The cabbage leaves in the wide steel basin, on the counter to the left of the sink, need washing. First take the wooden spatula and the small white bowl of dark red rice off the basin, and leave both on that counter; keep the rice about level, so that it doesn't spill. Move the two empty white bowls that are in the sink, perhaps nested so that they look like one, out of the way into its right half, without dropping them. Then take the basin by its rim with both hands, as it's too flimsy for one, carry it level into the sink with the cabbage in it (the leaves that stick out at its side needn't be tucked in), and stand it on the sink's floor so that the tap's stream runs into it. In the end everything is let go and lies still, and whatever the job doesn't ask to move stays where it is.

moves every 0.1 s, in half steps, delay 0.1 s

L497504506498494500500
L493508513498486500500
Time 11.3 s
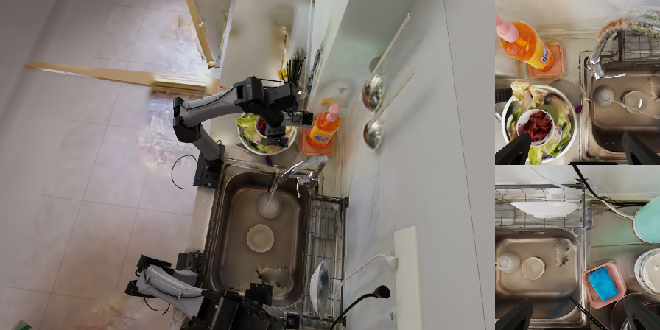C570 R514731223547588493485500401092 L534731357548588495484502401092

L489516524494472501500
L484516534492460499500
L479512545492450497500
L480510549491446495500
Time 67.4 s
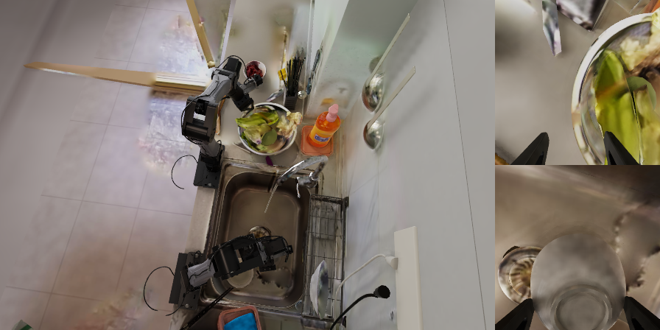C570 R520841263522598500511497401089 L503784420548587510545485412056

R513502440503496492490
R510500428503496492490
R512518428503498492490
R511534442503496492490
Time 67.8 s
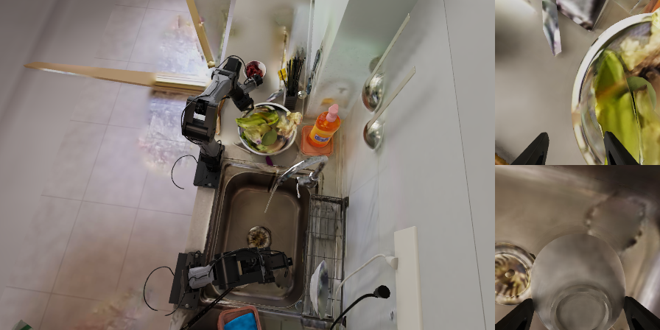C570 R519841254522598500510498401089 L503784420548587510545485412056

R513548472503494492490
R505564489503492496490
R498554500504494500490
R502534502504494498490
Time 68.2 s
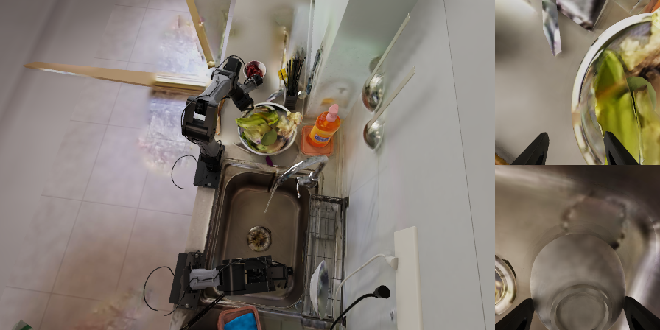C570 R520847248523597500510498401089 L503784420548587510545485412056

R510518503503496494514
R510516503503496494500
R504516503
R498518502
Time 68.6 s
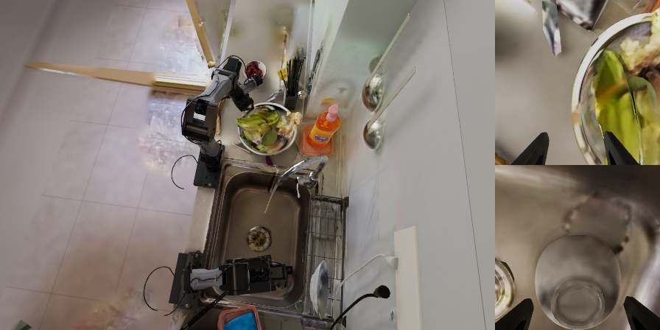C570 R521847248526597501511498401092 L503784420548587510545485412056

R494520501
R494520501
R492498501
R492478501
R481438506
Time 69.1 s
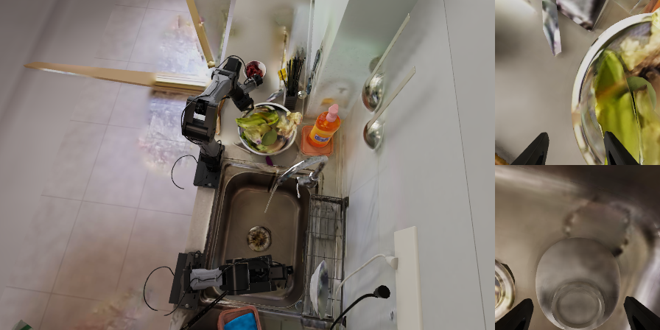C570 R522846249527596501511498401092 L503784420548587510545485412056

R467406514507500505500
R427410531513502509500
R391430549520504514500
R359454569524506519500
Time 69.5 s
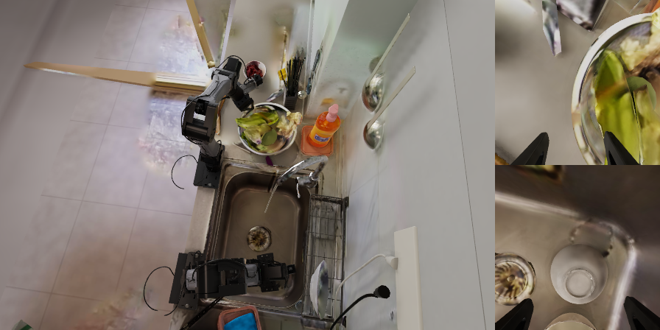C570 R522828251536593503512499401092 L503784420548587510545485412056

R356460576527508521500
R383452586528512517500
R405448596530516515500
R430460591526518517500
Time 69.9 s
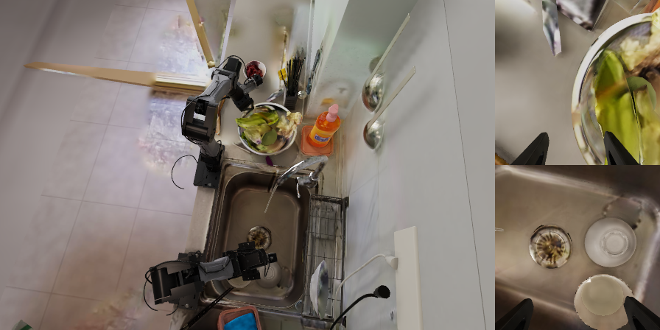C570 R505816264535592516514511402092 L503784420548587510545485412056

R447476579521518522500
R466484567515520522500
R488486550510518515500
R507476558511516509500
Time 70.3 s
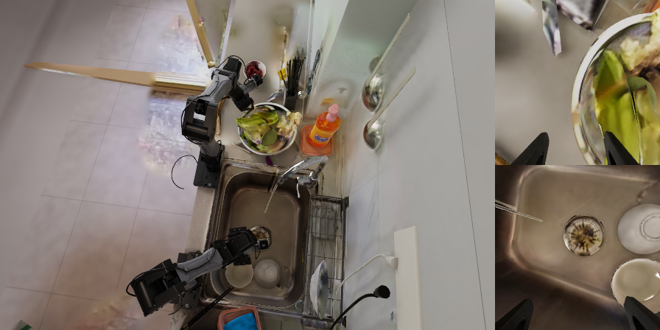C570 R497809280531591526511524403092 L503784420548587510545485412056

R514476563509516507500
R519472576509514507500
R519482556507514505500
R520486552505514505500
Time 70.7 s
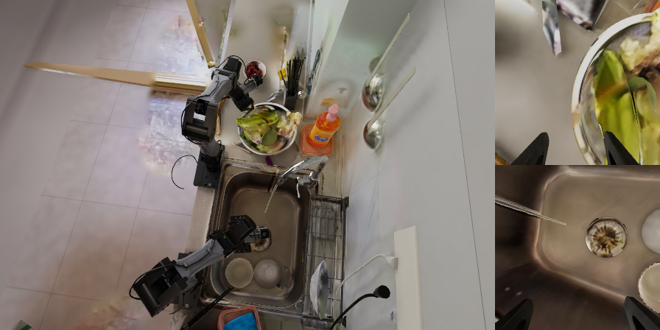C570 R498804290531590531510530405092 L503784420548587510545485412056

R519486556502514504500
R523480574504512503500
R523484558502512502500
R525488555500514502500
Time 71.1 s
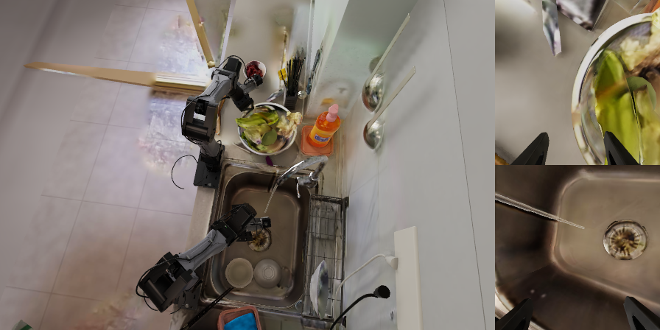C570 R500800301531588535508535407092 L503784420548587510545485412056

R523494560498512502500
R523490576498510502500
R523494560498510502500
R523496560496512502500
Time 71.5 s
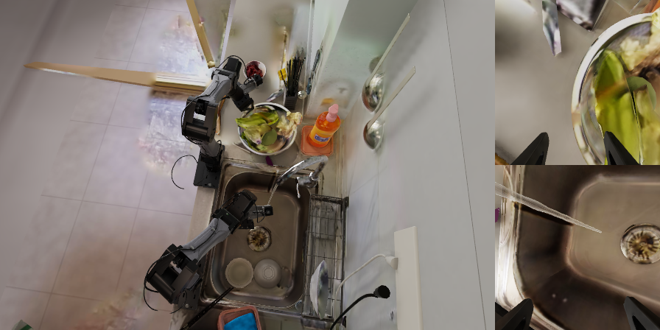C570 R501795312531587538507538408092 L503784420548587510545485412056

R523502562494512503500
R525500576492510503500
R523506558494508501500
R527506555492510501494
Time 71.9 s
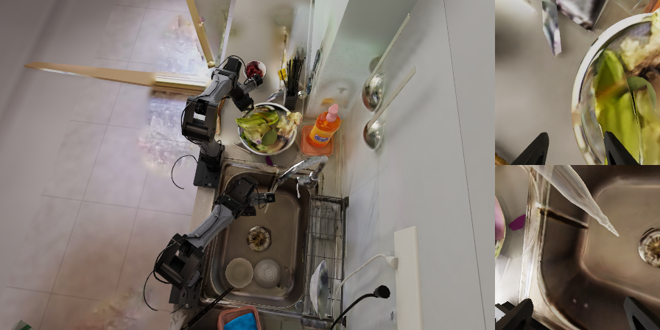C570 R504791324531587539506539408092 L503784420548587510545485412056

R529508557490510501494
R535506576492508501500
R529510559492508501500
R530514553490508503488
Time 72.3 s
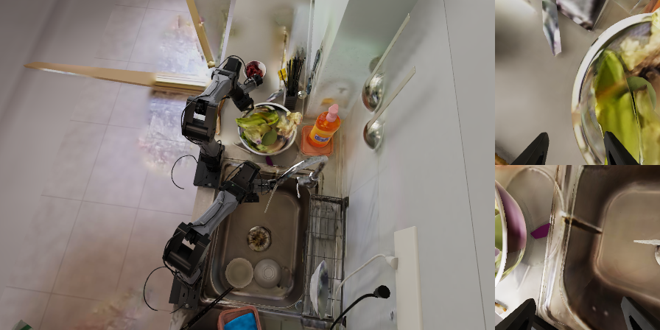C570 R507788335532586539505540408086 L503784420548587510545485412056

R535516554488508503488
R543514569490506501494
R532520553490506501500
R530526545488506503488
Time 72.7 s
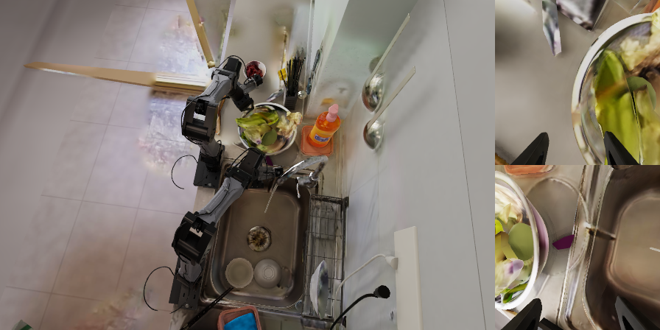C570 R512784346532586539505540409075 L503784420548587510545485412056

R527528539488506503488
R529528543488506503494
R525532537488506501500
R522534530488506501500
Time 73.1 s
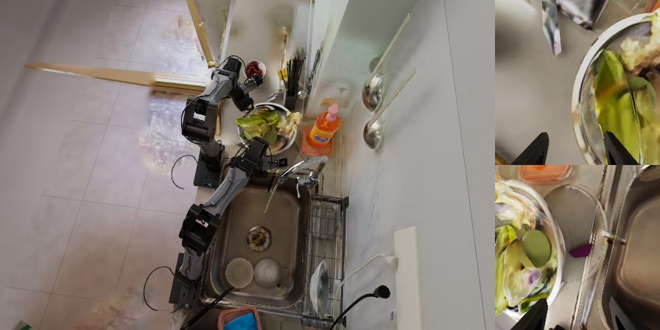C570 R515782354532586539505540408063 L503784420548587510545485412056

R518540520488506501500
R518540514488506503495
R518540514488506503495
R518540516490506501500
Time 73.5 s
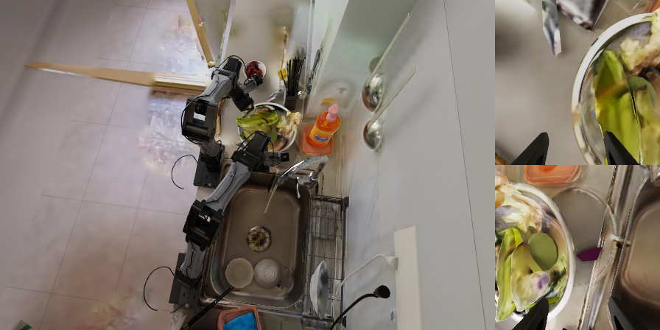C570 R517781357532587539505539408060 L503784420548587510545485412056

R518540516490506501500
R516542516490506501500
R516542516490506501500
R513544510490506501500
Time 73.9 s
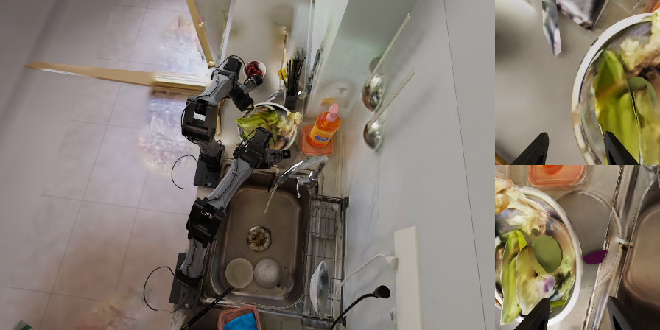C570 R518780360532587538504539408059 L503784420548587510545485412056

R513546505490506501500
R512546503490506501500
R512546503492506501500
R513544505492506501500
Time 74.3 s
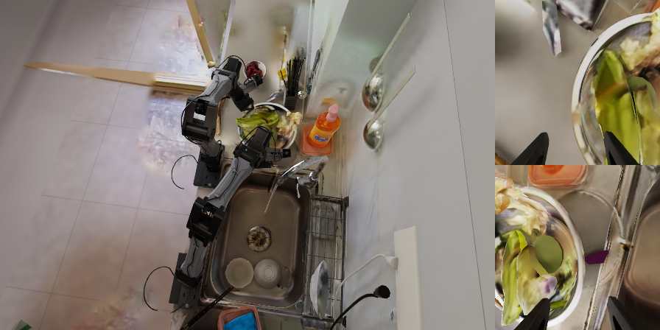C570 R518780360532587538504539408059 L503784420548587510545485412056

R513544505492506501500
R513544505492506501500
R513544505492506501500
R513544505492504501500
R510542503492504501500
R508528499494502499500
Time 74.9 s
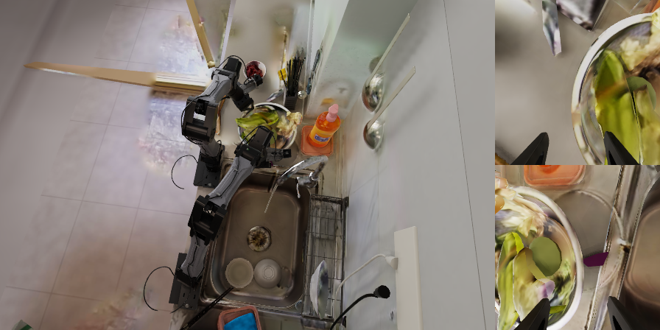C570 R519784361531588535503536407059 L503784420548587510545485412056

R508514499
R506510501
R506510501
R506512501
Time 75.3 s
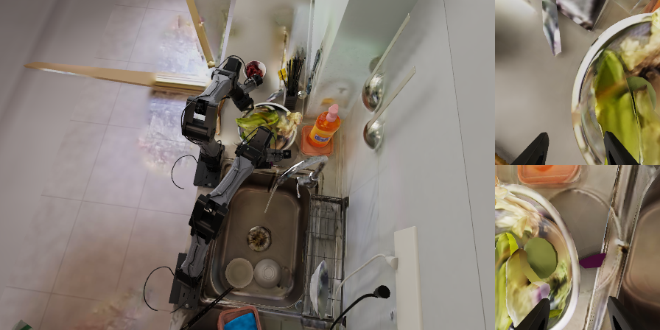C570 R519784360532588535502536407059 L503784420548587510545485412056

R504512502
R504510502
R504510502
R504512502
R504510502
R504512502
R504512502
R504510502
R504510502
R504512502
R509526509 L508516503
R512542517 L517532504
R517566528498502500495 L529556507500500500488
R521580538500502498495 L535572510500498500488
R521572540 L534564516502496500489
R521556538505502495500 L529550523506494499495
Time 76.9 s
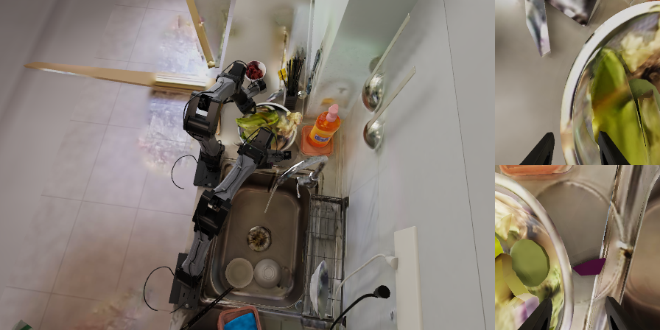C570 R520793362530590531501532405054 L507792418548588505543482411044

R520526534507502493460 L517526526510494499460
R519508528509502493460 L507514523510494499460
R517502520507502493466 L502508516506496501482
R514508512503502496485 L498508514508498503488
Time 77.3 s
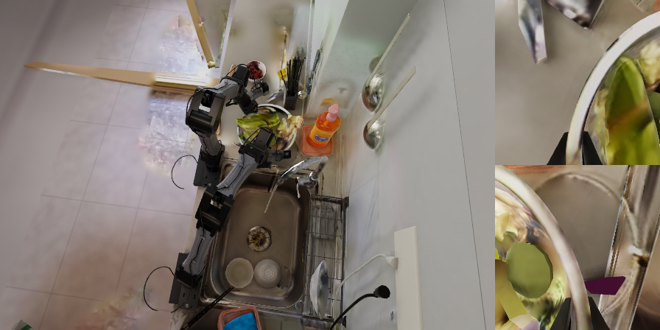C570 R521797365531589532499534406013 L510796419549587506545481413012

R510510513503496496489 L498506516508500503488
R506510513499490494490 L498506516510500503488
R506510513499490494490 L500506516510502503490
R506510513499490494490 L500506516510502503490
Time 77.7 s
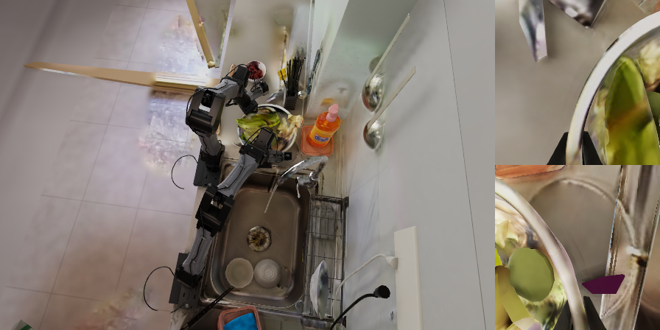C570 R522797365531589532496535407011 L510797419548587506546481413012

R506498513499488494490 L498488516510502503490
R506486513499488492490 L498470516510502503490
R506468513499488492490 L500456516510502503490
R506452513499488492490 L500442518510502503490
R506450515501488492491 L500446518512502501490
R506458515501488492491 L500456518514502500490
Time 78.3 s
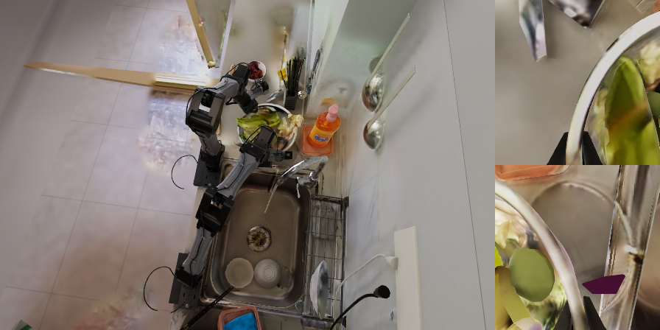C570 R522793365531590531495534406011 L510793419548588504546479414012

R504466514501488492491 L500468518514502500490
R504470516503488492491 L500472520516502500490
R507472521505488491491 L503470524518502500490
R507474523505488489491 L503470526518502498490
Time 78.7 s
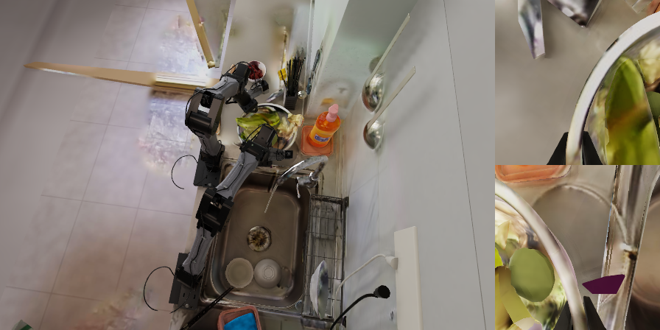C570 R521792364530591530495533406011 L510793418547588503546478414012

R507474523507488489491 L503470528520502498490
R509474525507488489491 L503470528520502498490
R507474525507488489491 L504470530520502498490
R509474525507488489491 L506470530520502498490
R509474525507488489491 L506470530520504498490
R507474525507488489491 L504470530520504498490
R507474525507488489491 L506470530520502498490
R507474525507488489491 L506470530520502498490
R507474525507488489491 L504470530520504498490
R509476525507488489491 L506470530520504498490
R507476525507488491491 L506470530520504498490
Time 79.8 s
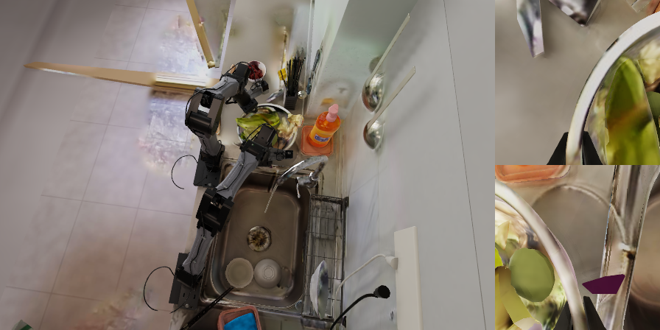C570 R522792364530591529495532405011 L509793418547588502547477415012

R507478523507490491491 L504470530520504500490
R505478524507490491491 L503470528520504500490
R505480522507490491491 L503472528520504500490
R505480522507490491491 L503470528522504499490
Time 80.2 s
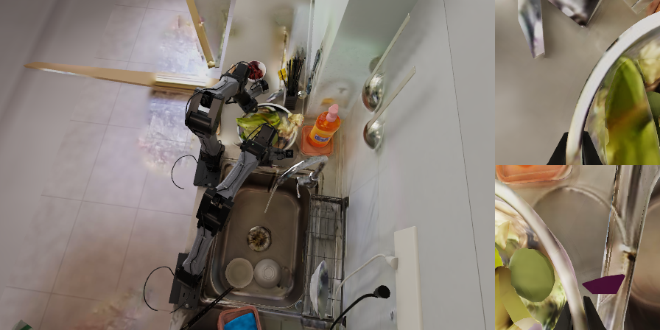C570 R522791364530591529496532405011 L510793418547588502547477415012

R505480522507490491491 L503470528522504499490
R505480522507490491491 L503472528520504500490
R505480522507490491491 L503472528520504500490
R505480522507490491491 L503472528520504500490
R505480522507490491491 L503472528520504500490
R502482520507492493491 L503472528522504499490
R502484518505492493491 L503474526520506500490
R500488514503494496491 L503482522518506502490
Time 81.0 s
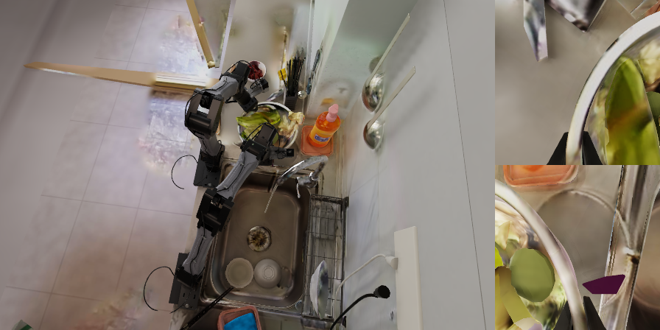C570 R523790365531590531497533406011 L510791419548587504548478415012

R497492510503494496491 L502488518516506502490
R495492511502494496491 L500490516514508502490
R495494509502494498491 L500490518514508502490
R491494493502496498491 L500486502514510502490
R485496478502498498491 L500480486514512502490
R478498448502504498491 L499480460514516502490
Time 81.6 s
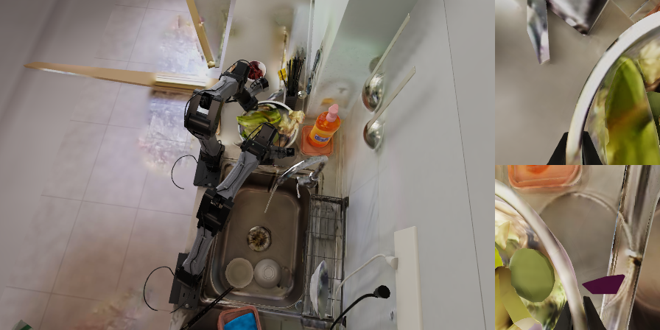C570 R523790366532589534498536407011 L510789420549587507548480414012

R470500417498508498491 L500490430511520505490
R470504417492506499491 L498502430505520505490
R469508413490508499491 L499508426505520505490
R467510413492508499491 L497508426505520505490
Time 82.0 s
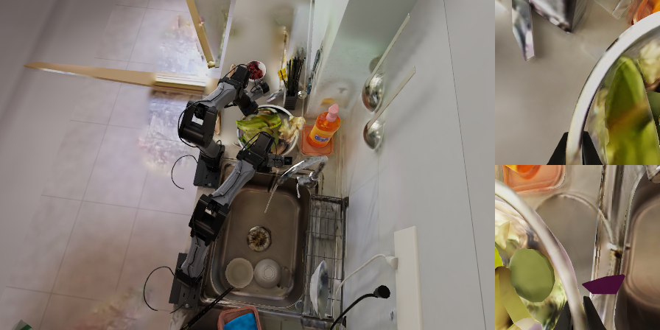C570 R521789357534588534494538408011 L510787412550587507544482412012

R466512403492508499491 L498510416505520505490
R466510397492508499491 L497508410504520503490
R466512397492508499491 L495508408504520503490
R464516402490506499491 L494510412505518505490
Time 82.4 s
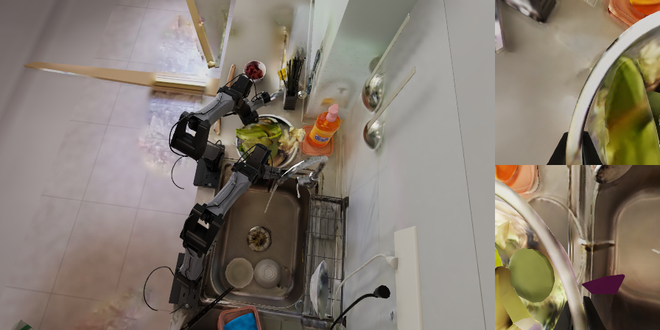C570 R518789345536587532489539409011 L510787400550586505538483409012

R464516402490506499491 L491512410503516506490
R466516399492504499491 L489514409503516506490
R464516404492502501491 L485516411501514508490
R464514402492500501491 L483518411501512508490
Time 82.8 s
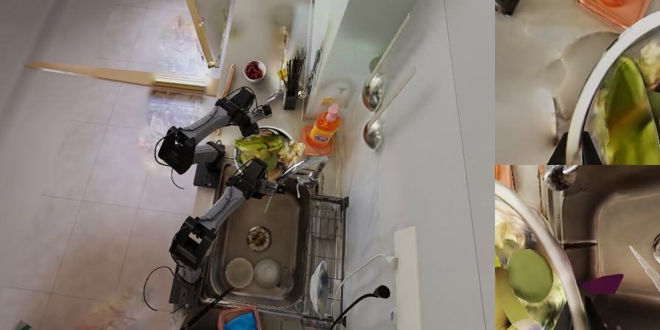C570 R514789329539587530483539409011 L511786384551586503532484407012

R466514401492498501491 L483518409501510508490
R467514405492498501491 L480520414501508508490
R469514407492496501491 L480520416501508508490
R469514409494494501491 L478522418501506510490
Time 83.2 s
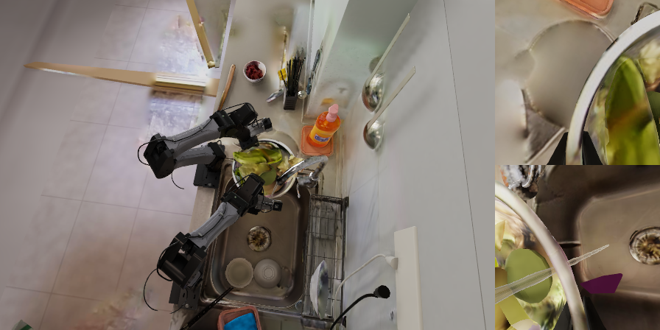C570 R512789316540587527479538410011 L510785372552585501528484405012

R469516411494494503491 L478524420501506512490
R469518411494492503491 L476526420501504512490
R469520411495492505491 L475528422503504512490
R466524415495492505491 L475530426503504512490
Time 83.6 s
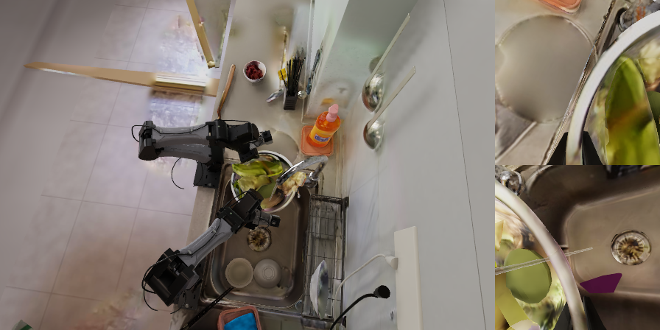C570 R510788302543587525477538410011 L510784358554584500525484404012

R466528415495492507491 L473534427504502514490
R465530413497492506491 L475534424504504514490
R466532415497492508491 L477536426504504514490
R468544419497492506491 L482548430505504511490
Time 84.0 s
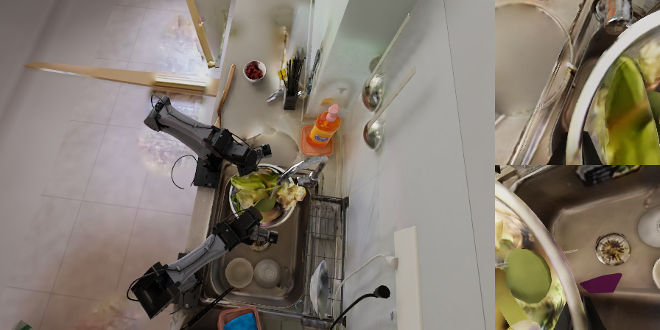C570 R507789287542587524474537411011 L509786343553584498522483404012

R473556427498490504491 L484558435505504509490
R474562437498490504491 L488562447505504509490
R481578460498490502491 L490580471505502507490
R488588481498488498491 L495590491505502505490
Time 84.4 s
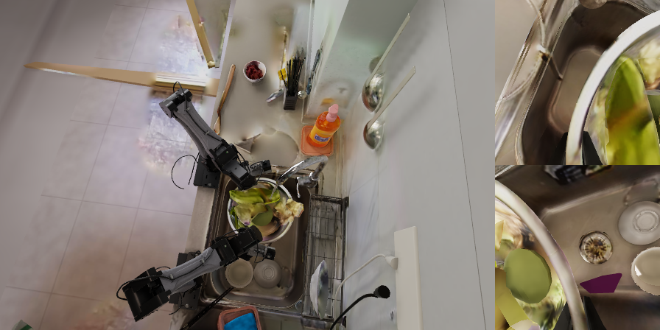C570 R505795277540589523472536411011 L508793333551586497521484404012

R491592495500488498491 L496594502506502503490
R492598501500488498491 L497598508506502503490
R492598503500488498491 L501598510506502501490
R495594505500490496491 L503592512506504499490
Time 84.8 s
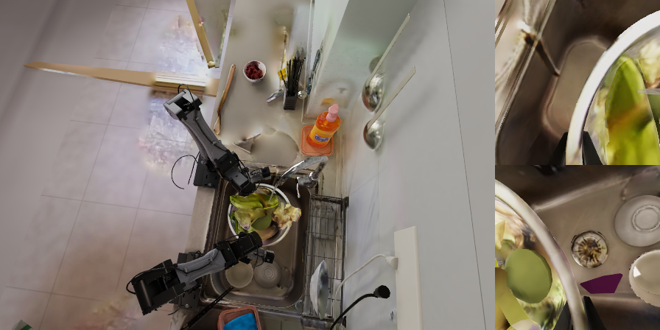C570 R505808276539589523472536411011 L507806331549587496522484404012

R498592504500490496491 L509590511506504499490
R505588505501490494491 L515588510506506497490
R504582503501492492491 L517582508505506495490
R507578505501490490490 L521576506505508493490
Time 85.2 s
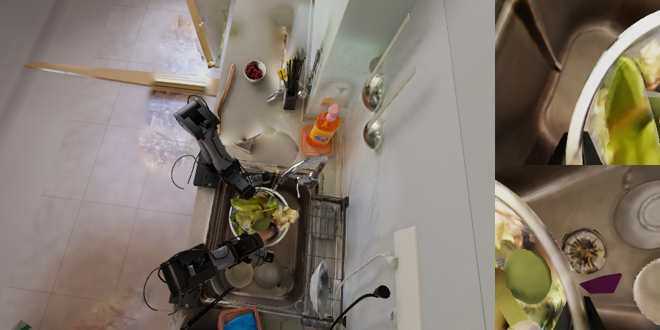C570 R506824276537590523471534410011 L507822332546589497524485404012

R511566505503490488490 L521570510505508491490
R513556505503490488490 L524558511505508491490
R509532505503490490490 L519536508505508491490
R505524505503490490490 L515526510505506491490
